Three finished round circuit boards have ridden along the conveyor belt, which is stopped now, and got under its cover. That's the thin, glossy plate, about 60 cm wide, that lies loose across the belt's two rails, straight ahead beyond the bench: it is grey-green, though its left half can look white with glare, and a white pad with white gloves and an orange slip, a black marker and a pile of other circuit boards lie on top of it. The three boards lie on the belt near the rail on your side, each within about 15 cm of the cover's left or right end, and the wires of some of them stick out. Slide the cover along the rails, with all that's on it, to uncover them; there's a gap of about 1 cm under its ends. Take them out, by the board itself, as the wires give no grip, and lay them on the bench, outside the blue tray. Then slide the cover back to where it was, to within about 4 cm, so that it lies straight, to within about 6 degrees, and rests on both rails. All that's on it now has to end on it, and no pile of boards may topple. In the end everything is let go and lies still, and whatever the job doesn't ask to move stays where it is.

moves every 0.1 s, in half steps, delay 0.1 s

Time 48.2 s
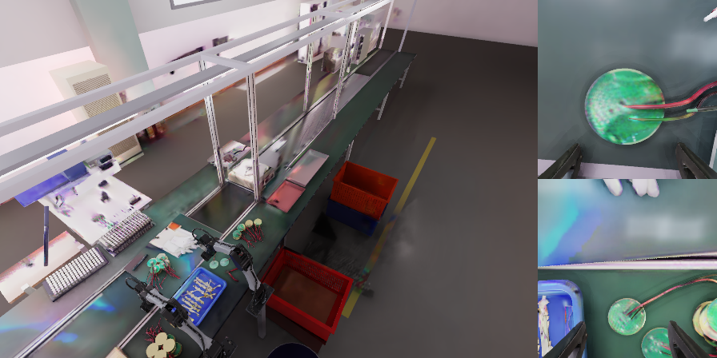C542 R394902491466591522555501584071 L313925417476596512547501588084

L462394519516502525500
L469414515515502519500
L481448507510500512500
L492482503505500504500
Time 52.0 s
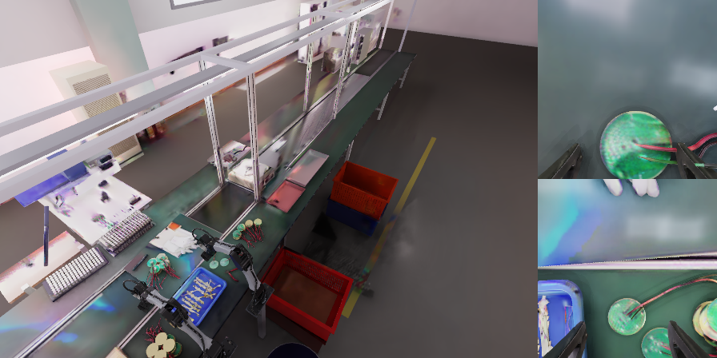C542 R394902491466591522555501584071 L304926419460590515533500594084

L506522501497498499500
L514532496494498494500
L519540493493498493500
L517538494493498493500
L517538494493498493500
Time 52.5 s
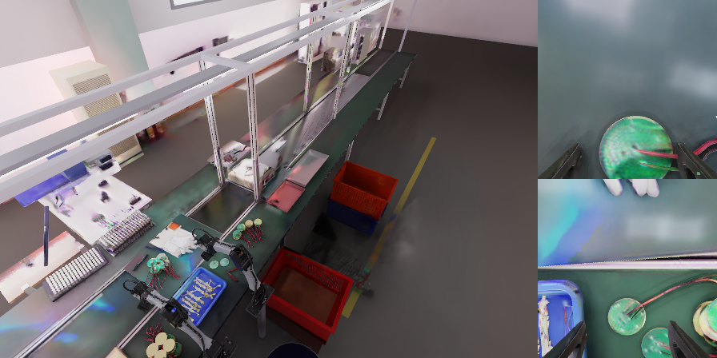C542 R394902491466591522555501584071 L303926419459590515533500594084

L520538494493498493500
L520538494493498493500
L520538494493498493500
L519536493494500490500
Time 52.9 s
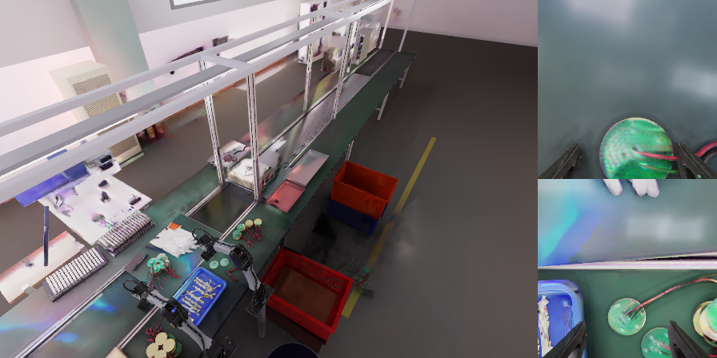C542 R394902491466591522555501584071 L303926419458590514532500595084

L522536493494500490500
L522536493494500490500
L522536493494500490465
L522536493494500490465
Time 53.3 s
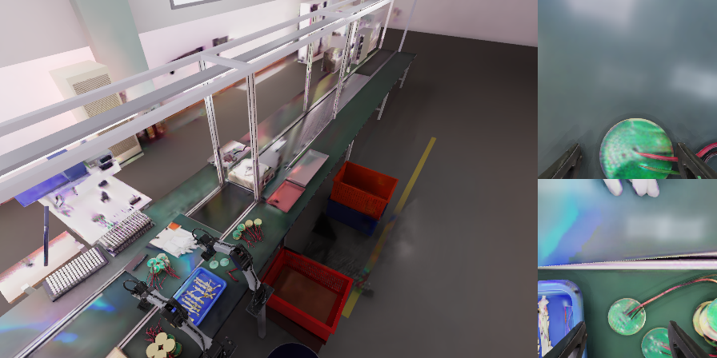C542 R394902491466591522555501584071 L303926419458589514532500595069

L522536493494500490480
L523536492494500490491
L523536492494500490491
L523538492494500490491
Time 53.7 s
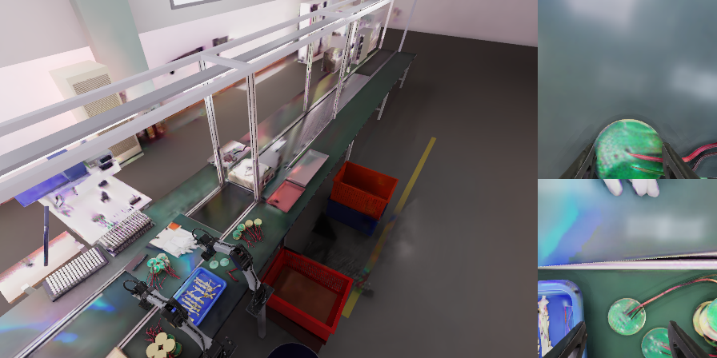C542 R394902491466591522555501584071 L303926419457589514532500595059

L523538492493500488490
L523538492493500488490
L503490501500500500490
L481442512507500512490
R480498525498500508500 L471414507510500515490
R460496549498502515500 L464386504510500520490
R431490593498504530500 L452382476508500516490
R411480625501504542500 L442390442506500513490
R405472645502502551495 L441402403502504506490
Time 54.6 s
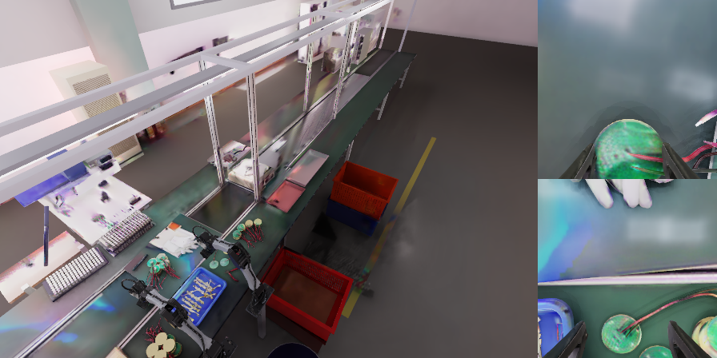C542 R388905502460589521558506581071 L298919417455588516532499595059

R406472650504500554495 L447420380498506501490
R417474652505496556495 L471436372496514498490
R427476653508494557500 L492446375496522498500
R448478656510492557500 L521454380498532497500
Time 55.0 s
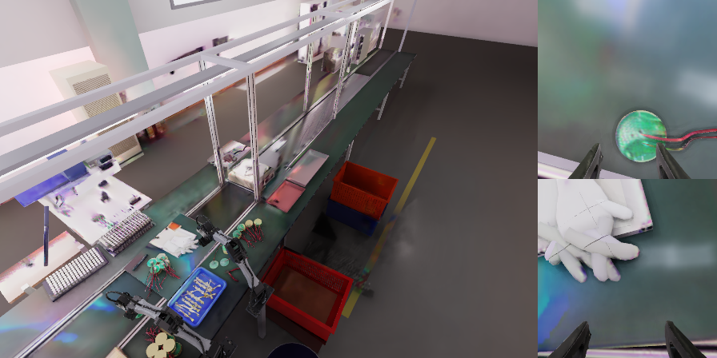C542 R377906528442577524558519579065 L292918394460591512530500595049

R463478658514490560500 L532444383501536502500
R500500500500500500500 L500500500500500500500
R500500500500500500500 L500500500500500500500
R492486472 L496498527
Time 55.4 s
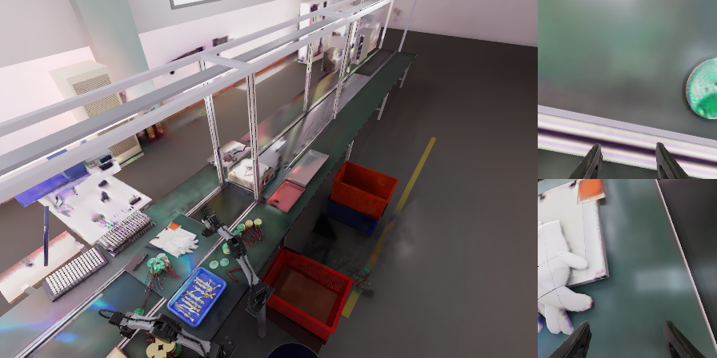C542 R379914541436573525559525576065 L294920380467594512534499594049

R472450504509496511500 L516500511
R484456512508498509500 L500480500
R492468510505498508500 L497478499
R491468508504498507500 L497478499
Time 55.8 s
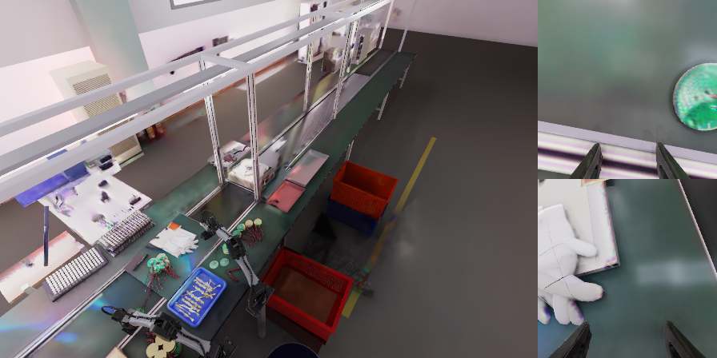C542 R376912540435572525557525578065 L297923382470595512536499593049

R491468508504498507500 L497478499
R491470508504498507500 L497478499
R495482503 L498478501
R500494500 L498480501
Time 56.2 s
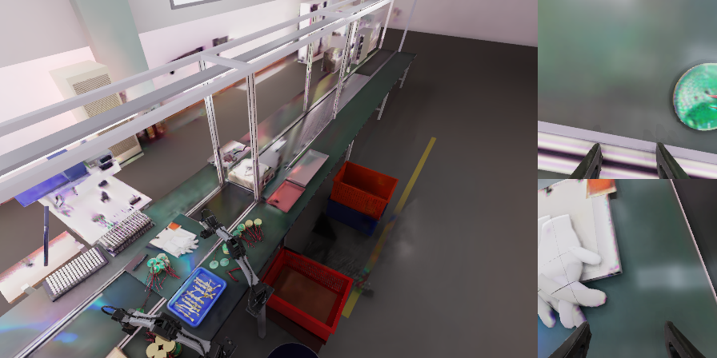C542 R375908541433569526556525579065 L297923382470595512536499593049

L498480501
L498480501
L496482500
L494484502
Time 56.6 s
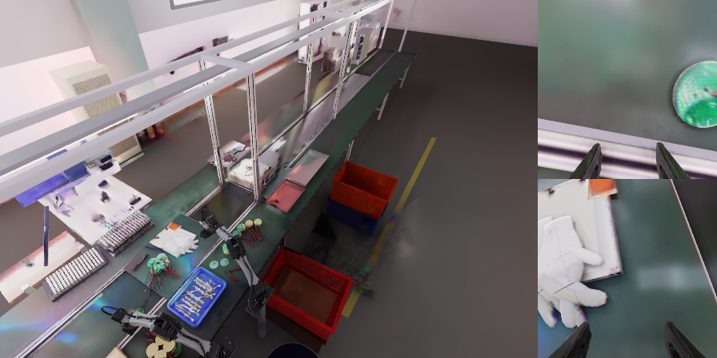C542 R375908541433569526556525579065 L298922382470595513536499593049

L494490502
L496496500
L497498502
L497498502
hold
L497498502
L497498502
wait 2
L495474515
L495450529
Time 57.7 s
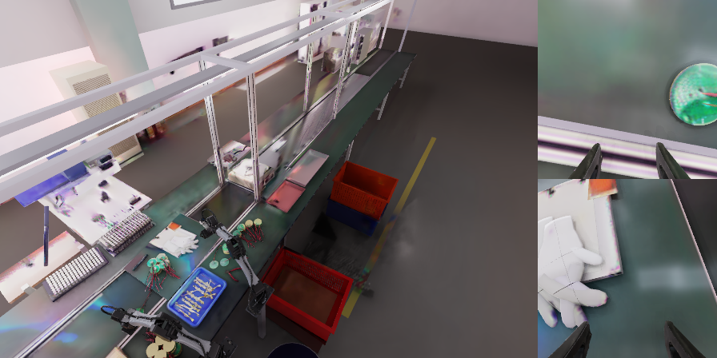C542 R375908541433569526556525579065 L297920382469594513536499593049

L488444571502498511524
L493466604501494513524
L507506612501494509525
L508524602502492506512
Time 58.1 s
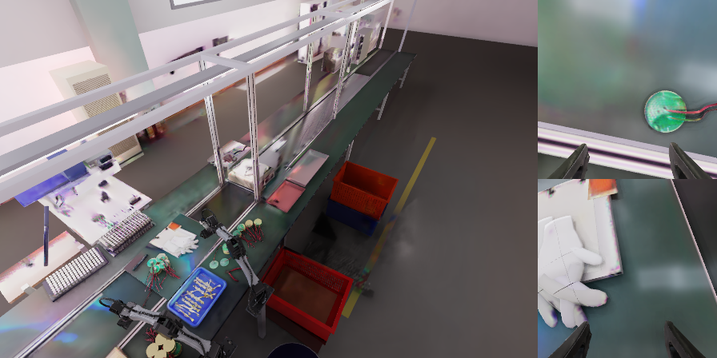C542 R375908541433569526556525579065 L294906395459590517537500593077

L500540552501490502507
L491544515497488499500
L486548492496488498500
L489550490495490496500
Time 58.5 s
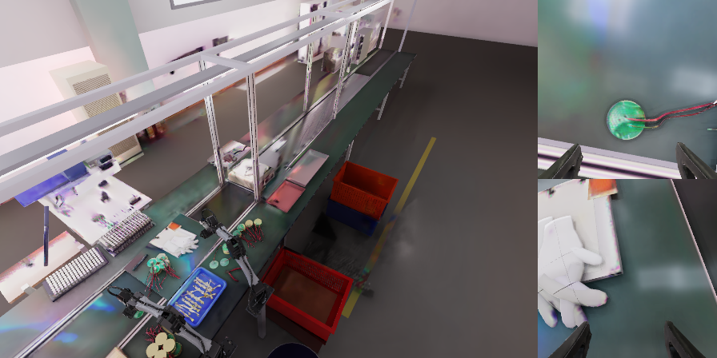C542 R375908541433569526556525579065 L295905403456588518536499593083

L491550494497492495500
L491550494497492495500
L496544493497494495500
L497526495
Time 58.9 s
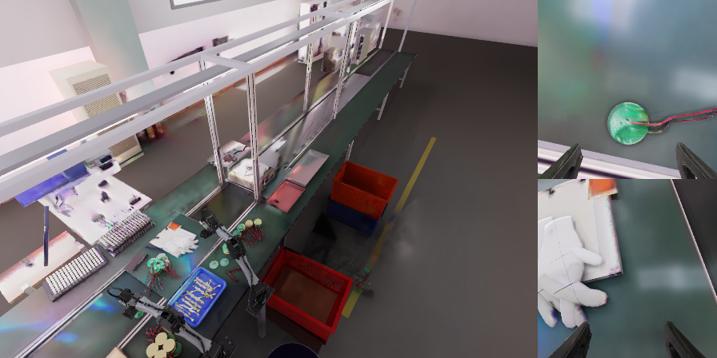C542 R375908541433569526556525579065 L294911403458589516534500594083

L498504497
L497496499
hold
hold
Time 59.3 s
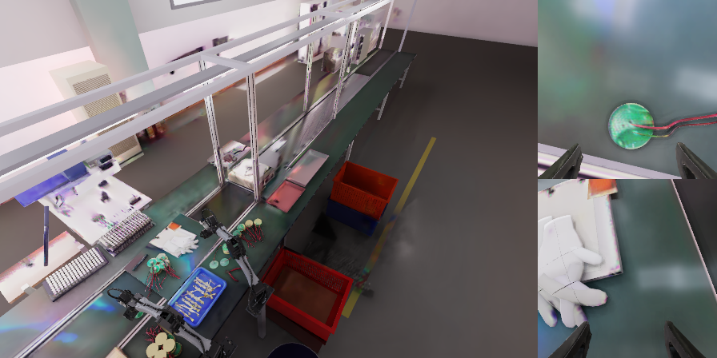C542 R375908541433569526556525579065 L294912402457589515533500594083

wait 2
L497514502
L493532504
L490548506
L491566508
L496570505
